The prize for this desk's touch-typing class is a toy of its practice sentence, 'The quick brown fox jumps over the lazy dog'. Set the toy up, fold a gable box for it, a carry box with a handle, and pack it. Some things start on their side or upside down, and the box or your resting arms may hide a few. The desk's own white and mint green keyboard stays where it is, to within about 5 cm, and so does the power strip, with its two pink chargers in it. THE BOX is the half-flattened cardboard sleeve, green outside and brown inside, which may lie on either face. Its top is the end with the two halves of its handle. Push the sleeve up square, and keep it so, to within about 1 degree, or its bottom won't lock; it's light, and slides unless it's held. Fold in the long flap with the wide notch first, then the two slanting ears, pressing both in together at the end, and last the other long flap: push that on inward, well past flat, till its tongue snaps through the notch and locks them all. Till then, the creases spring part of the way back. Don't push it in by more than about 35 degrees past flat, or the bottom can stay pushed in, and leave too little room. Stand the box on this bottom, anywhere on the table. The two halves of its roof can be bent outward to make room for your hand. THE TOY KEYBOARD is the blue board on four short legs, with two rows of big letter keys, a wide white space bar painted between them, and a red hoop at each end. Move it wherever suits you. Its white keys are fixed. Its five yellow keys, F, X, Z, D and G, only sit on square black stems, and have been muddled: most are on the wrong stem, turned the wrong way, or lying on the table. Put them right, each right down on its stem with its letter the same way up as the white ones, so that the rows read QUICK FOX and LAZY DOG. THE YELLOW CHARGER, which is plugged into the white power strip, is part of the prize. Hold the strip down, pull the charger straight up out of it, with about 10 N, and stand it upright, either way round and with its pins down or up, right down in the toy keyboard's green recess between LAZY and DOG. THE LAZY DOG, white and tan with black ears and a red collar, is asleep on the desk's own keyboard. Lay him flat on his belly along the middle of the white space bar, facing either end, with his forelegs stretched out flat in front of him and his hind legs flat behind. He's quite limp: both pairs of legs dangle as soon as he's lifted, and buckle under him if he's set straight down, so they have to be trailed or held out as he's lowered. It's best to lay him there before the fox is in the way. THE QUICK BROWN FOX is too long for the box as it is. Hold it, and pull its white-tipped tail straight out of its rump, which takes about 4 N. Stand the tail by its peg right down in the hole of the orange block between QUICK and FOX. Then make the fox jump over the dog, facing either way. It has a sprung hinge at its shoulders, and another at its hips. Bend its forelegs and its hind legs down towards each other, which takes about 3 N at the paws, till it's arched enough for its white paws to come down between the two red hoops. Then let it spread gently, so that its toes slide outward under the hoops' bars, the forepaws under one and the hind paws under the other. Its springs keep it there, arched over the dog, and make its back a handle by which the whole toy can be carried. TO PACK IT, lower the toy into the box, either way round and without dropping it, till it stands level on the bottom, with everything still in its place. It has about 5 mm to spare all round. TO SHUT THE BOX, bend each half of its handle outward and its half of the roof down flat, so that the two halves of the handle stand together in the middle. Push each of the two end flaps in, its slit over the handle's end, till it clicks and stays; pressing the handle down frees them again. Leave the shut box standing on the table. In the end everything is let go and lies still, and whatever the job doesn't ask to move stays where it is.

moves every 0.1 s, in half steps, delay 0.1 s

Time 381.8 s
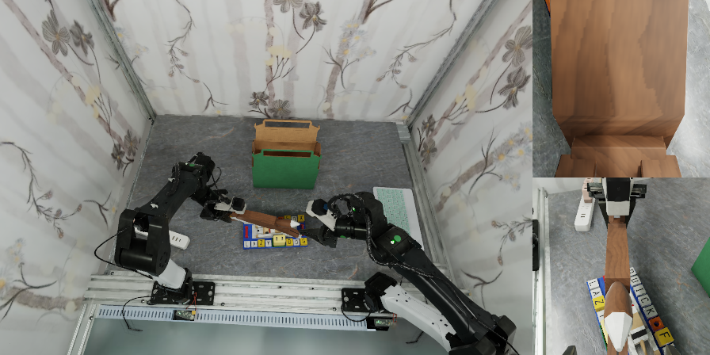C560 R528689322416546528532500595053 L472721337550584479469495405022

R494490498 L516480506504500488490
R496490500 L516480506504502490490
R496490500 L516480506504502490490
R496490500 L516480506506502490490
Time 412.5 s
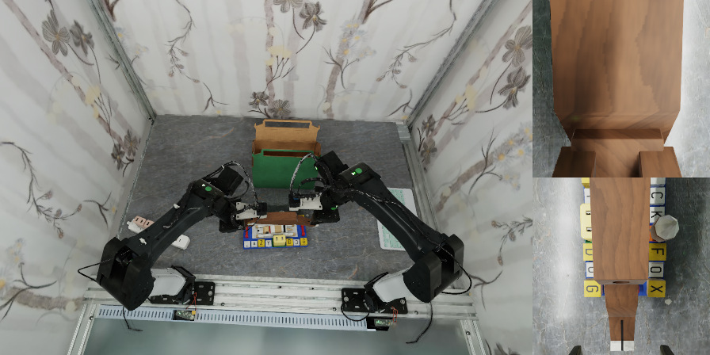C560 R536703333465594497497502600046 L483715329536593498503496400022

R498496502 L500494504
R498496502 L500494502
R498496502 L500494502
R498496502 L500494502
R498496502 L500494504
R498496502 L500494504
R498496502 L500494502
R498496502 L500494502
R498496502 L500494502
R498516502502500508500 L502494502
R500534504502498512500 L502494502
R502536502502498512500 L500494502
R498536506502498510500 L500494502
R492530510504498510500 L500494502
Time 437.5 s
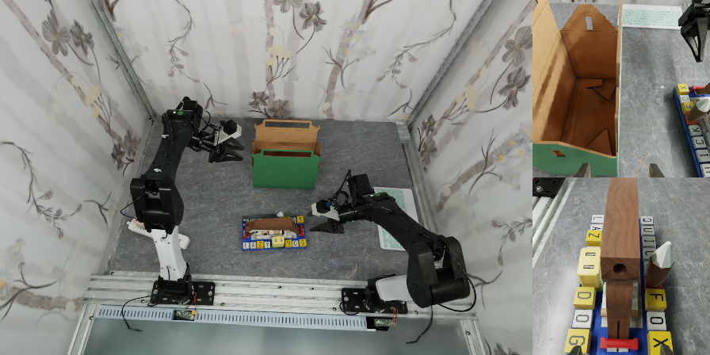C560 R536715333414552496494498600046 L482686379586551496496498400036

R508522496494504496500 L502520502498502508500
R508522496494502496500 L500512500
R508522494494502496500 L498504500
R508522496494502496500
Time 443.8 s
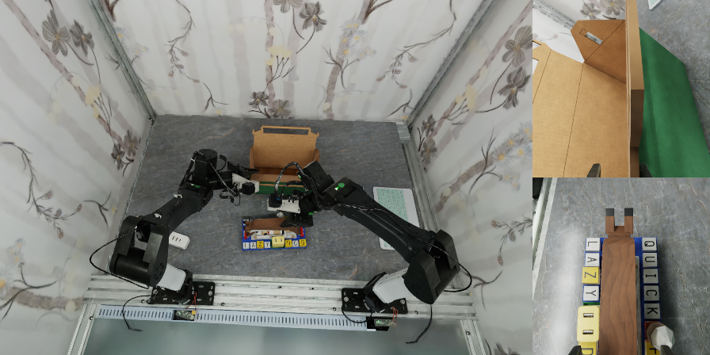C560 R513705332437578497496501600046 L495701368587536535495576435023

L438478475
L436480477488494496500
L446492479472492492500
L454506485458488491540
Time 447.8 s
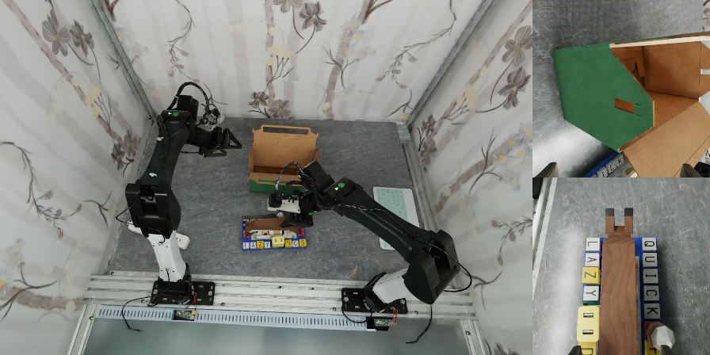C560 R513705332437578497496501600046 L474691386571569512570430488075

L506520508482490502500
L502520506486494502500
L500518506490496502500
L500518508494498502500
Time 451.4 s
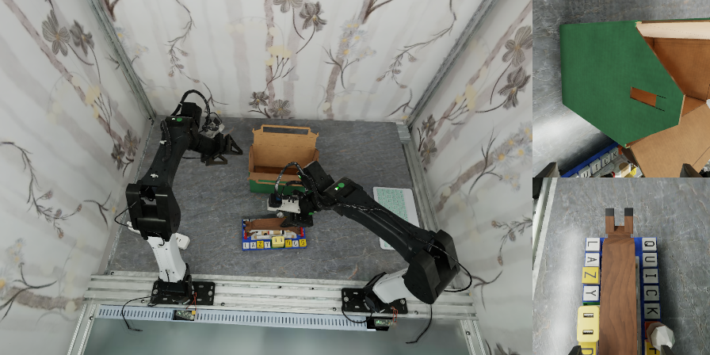C560 R513705332437578497496501600046 L474696381570571510571430499075

L482478494518490500500
L488492492516490500500
L492496490516488500500
L494488496518490500500
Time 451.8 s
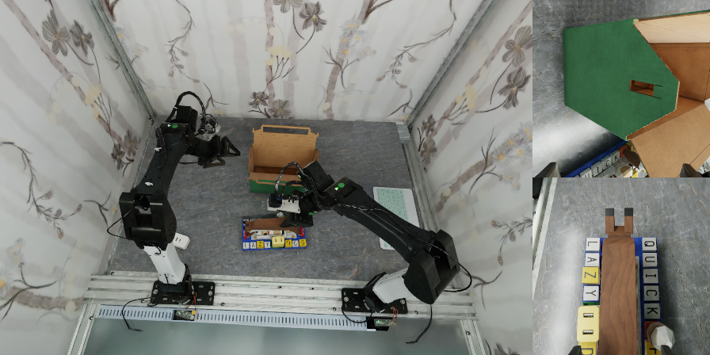C560 R513705332437578497496501600046 L472695379569570515571430499075

L494480502518492500500
L494478506516494500500
L494480504512496500500
L494482502510498500500
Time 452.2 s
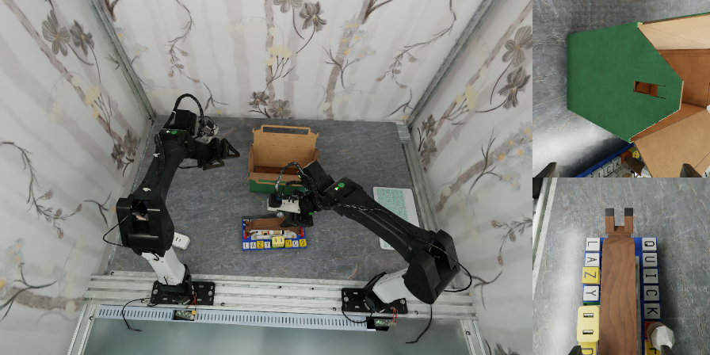C560 R513705332437578497496501600046 L472695379569570521571430499075

L496482498510498500500
L496482498510498498500
L496482498510498498500
L496482496508500500500
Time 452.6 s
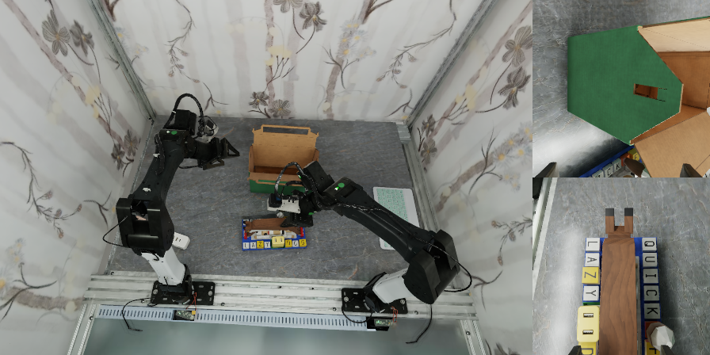C560 R513705332437578497496501600046 L472696379568570521571430499075

L496482496508500500500
L496480496508500500500
L496480496508500500500
L496480496508500500500
L496480496508500500500
L496480496508500500500
L496482496508500500500
L496486498506500500500
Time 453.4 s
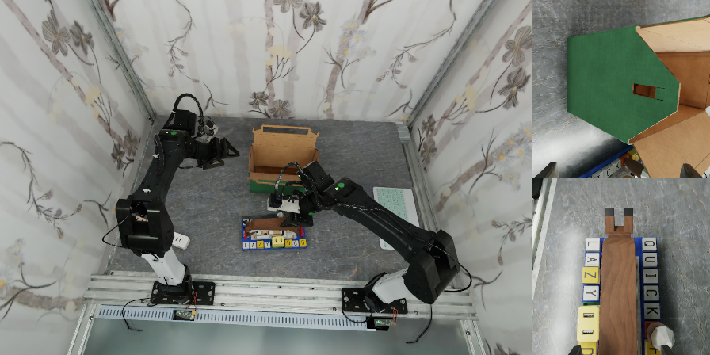C560 R513705332437578497496501600046 L472694379569569522571430498075

L498496500
hold
L498504502
L498504502
L498504502
L498504500
L498504502
L498504502
L500504500
R492520498 L516514512
R482540498 L534524521502504500500
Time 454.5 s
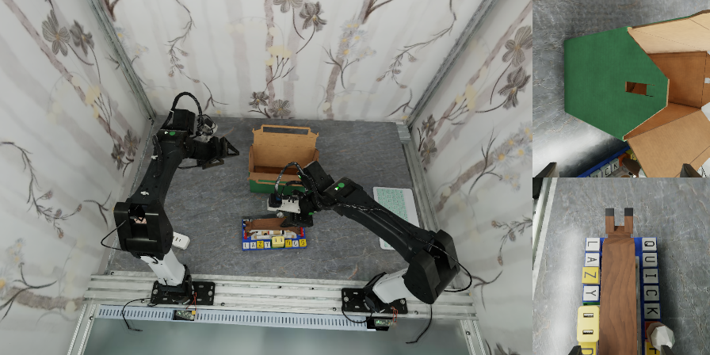C560 R513705332437578497496501600046 L472693379569569524571430497075

R476556498 L544534529
R476562496 L551546533
R482542502 L534546531
R482532504 L524546528
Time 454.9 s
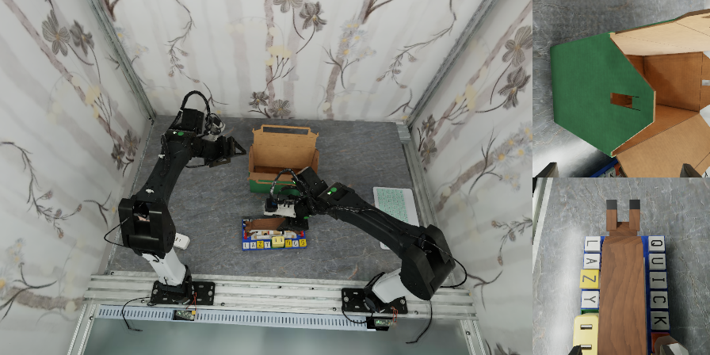C560 R510712331438578496496502600046 L478694381569568523571430493075

R482528504 L520544524
R484534500 L522546520
R490528498 L518544516
R496518500 L516544514
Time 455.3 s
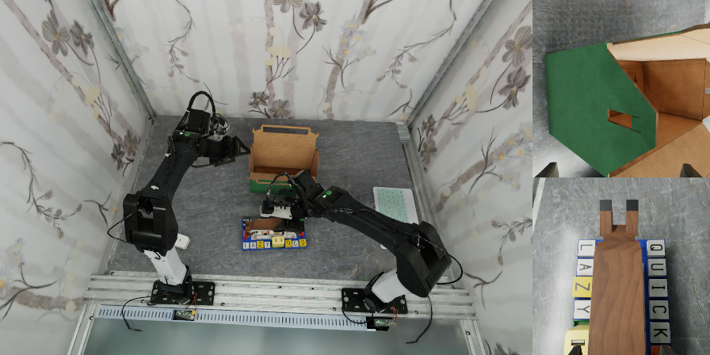C560 R508715331437578497496501600046 L481697383569568524571430493075

R498510500 L514540514
R500510498 L516542514
R502512498 L516544514494500500500
R502512496 L516544512494500500500
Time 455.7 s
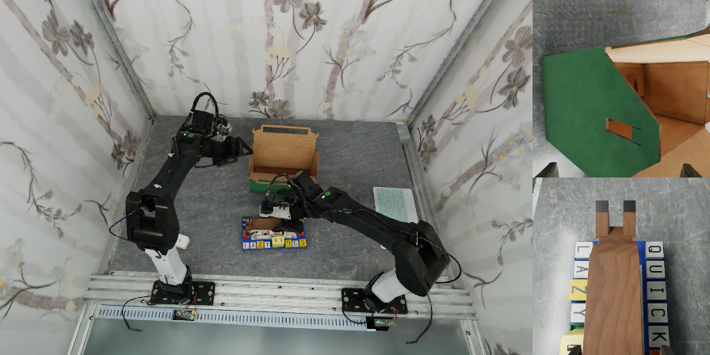C560 R507716332437577497496500600046 L483698384569568525571430493075

R502512496 L512542512494500500500
R502512496 L510538508494500500500
R502512496 L508534508
R502512496 L506532506494500502500
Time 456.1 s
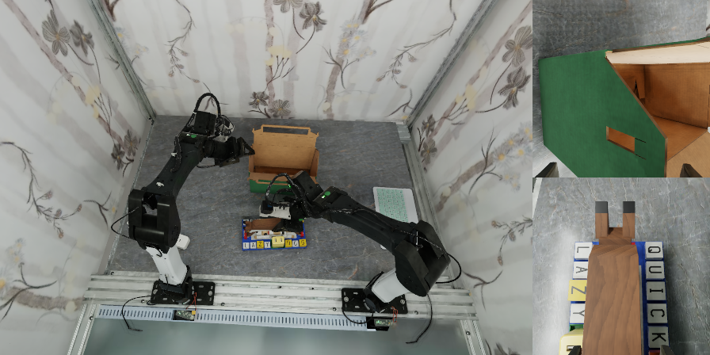C560 R507716332436577497496500600046 L484700385570568524571430493075

R502512496 L506532506494500502500
R502512496 L506532504494500502500
R502508496 L504530504494500502500
R500504498 L504530506494500500500
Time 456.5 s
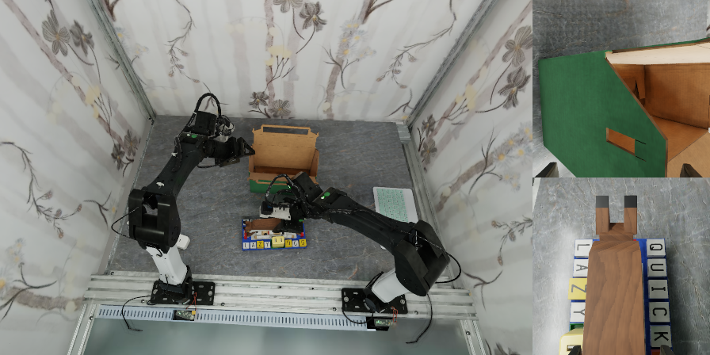C560 R507717332437578497496501600046 L484700385569568524571430493075

L504530506494500500500
L504530506494500500500
L504530504494500500500
L504530504494500500500
L504526504494500500500
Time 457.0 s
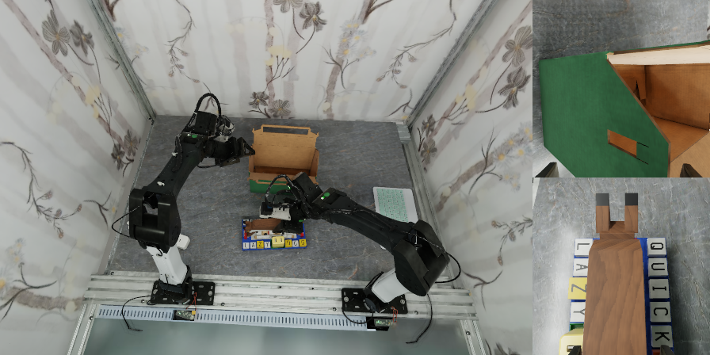C560 R507717332437578497497501600046 L484701385569568524571430493075

L504520502
L504518502
L504518502
L504518502
L504518502
L504518502
L504518502
L504518502
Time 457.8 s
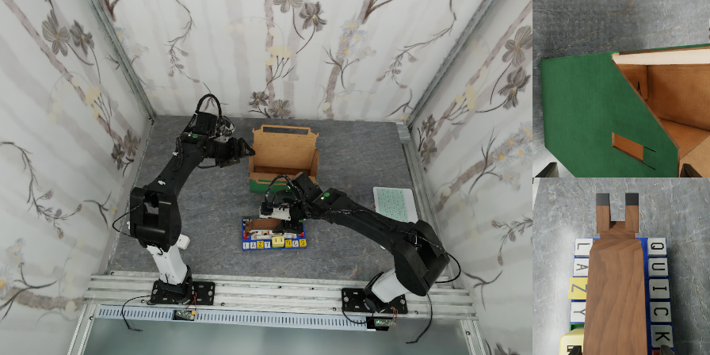C560 R507717331437578497496501600046 L484702386569568524571430494075

L502512500
L502504500
hold
hold
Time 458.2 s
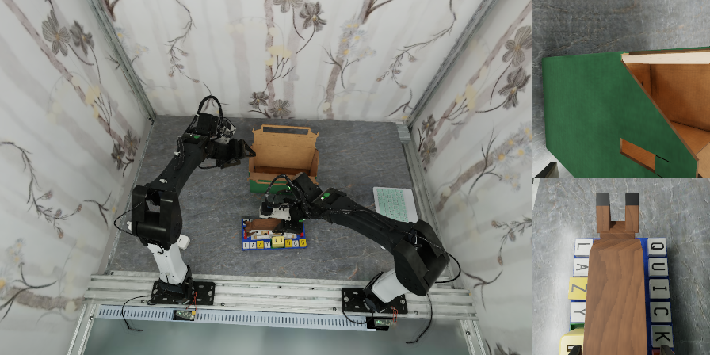C560 R507717331437578497496501600046 L485704386569569523571430495075

R502498500500500500460 L500498500500500500460
R502498500500500500460 L500498498500500500460
R502498500500500500474 L498498498500500500460
R502498502502500500473 L498500498500500500464
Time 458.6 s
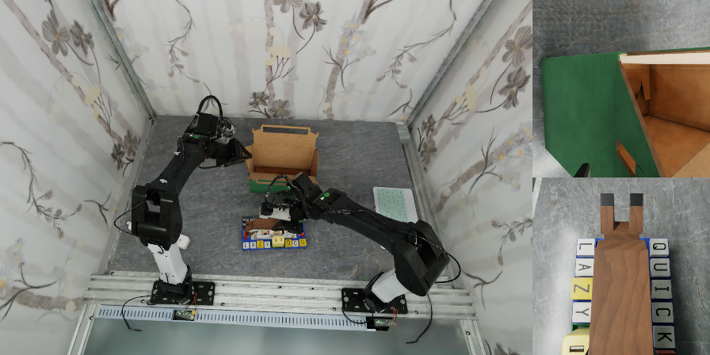C560 R507717331437578497496501600028 L485704386569568523571430495032

R502498502502500500473 L498498498500500500473
R502498502502500500473 L498498498500500500494
hold
hold
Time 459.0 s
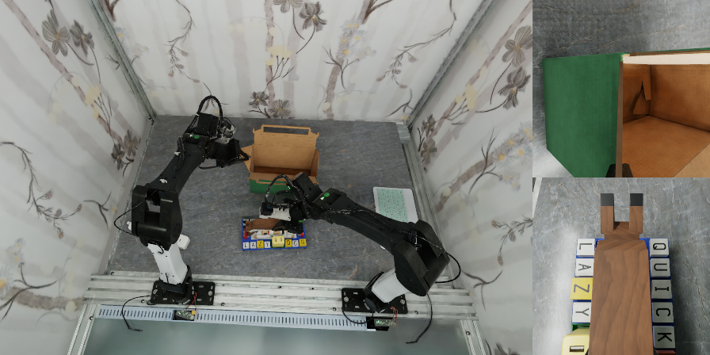C560 R507717331437578497496501600028 L485704386569569523571430495003

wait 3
R502474502
R502448502
R502420502
R496390500500502504490
R488366504504504510490
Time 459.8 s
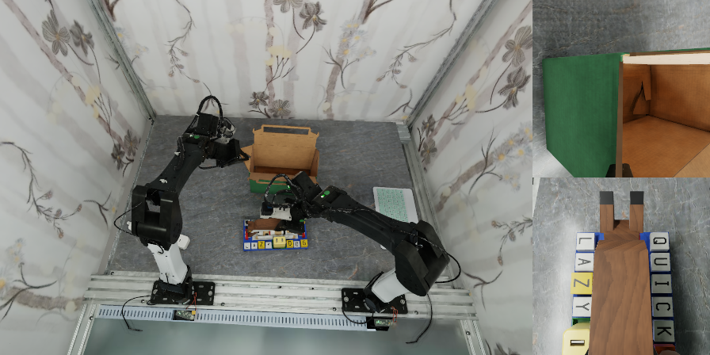C560 R509716331442581496497503600028 L485704386569569523571430495003

R482352504506504514490
R484360502506504516490
R486358496506504516490
R488358492504504516490
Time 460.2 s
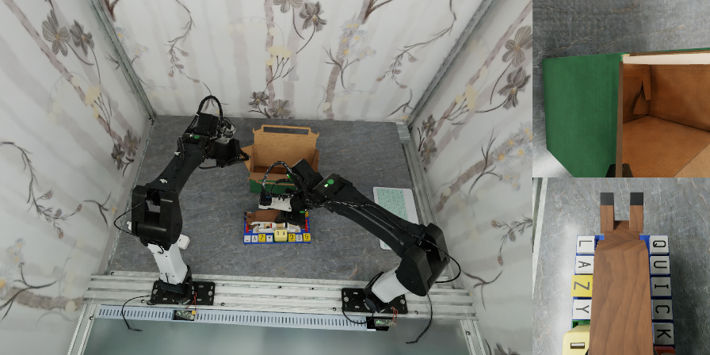C560 R509703333443582498501503600028 L485704386569569523571430495003

R488366492504504516490
R486362492506504518490
R488364492504504516490
R488376490502504514490
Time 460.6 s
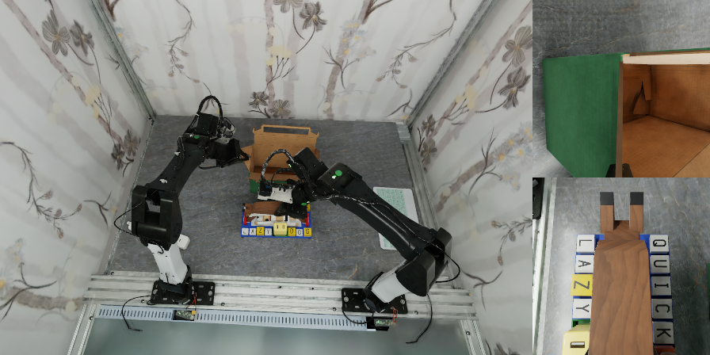C560 R509689333442582501504502600028 L485704386569569523571430495003

R486376494502504514490
R488382492500504512490
R490394492500504510490
R494388496502510512490
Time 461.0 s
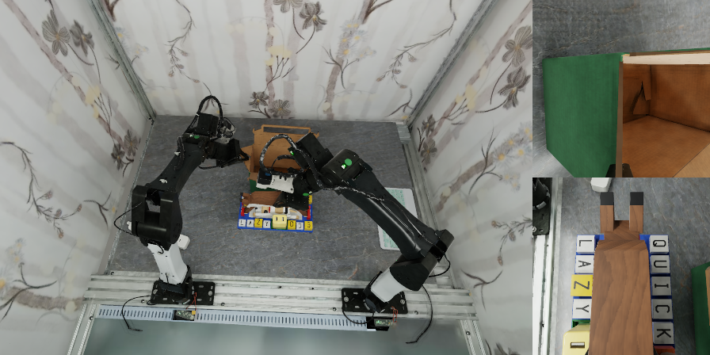C560 R508674334441581503507501600028 L485704386569569523571430495003

R498386500502514510490
R498408500502512510490
R502430514502522512490 L500490498
R512456522500534510490 L500480498
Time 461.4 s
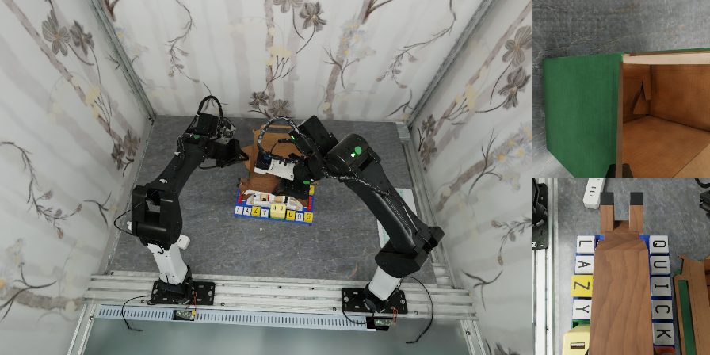C560 R507661336441580508514500599028 L485704386569569523571430495003

R515460540500544510490 L498482480500504500497
R511450554506550512490 L495484464500510500497
R503446544510536516490 L491486438502516500497
R499446534510524518490 L489492418502524498497
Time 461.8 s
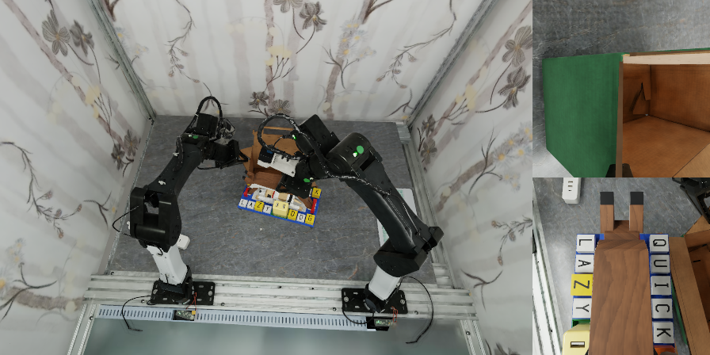C560 R511662339447584516532502595028 L484703383569570521572431494003

R494450520510512518490 L493496436500520496497
R490450516512506518490 L495496436502522496497
R490450512512504518490 L493500432502522496497
R490452512512502518490 L491502428500522496497
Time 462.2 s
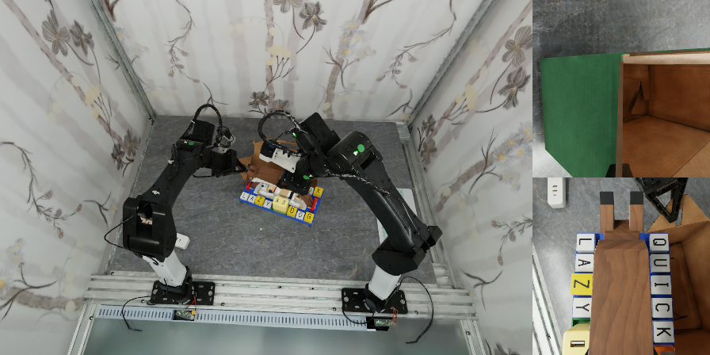C560 R512662341449584519538502592028 L483703372570570514571431486003

R488450510512502518490 L493496430500522496497
R488450510512502520490 L495494440502520496497
R488450512512502520490 L495498444502518496497
R488452510512500520490 L495500454500514496497
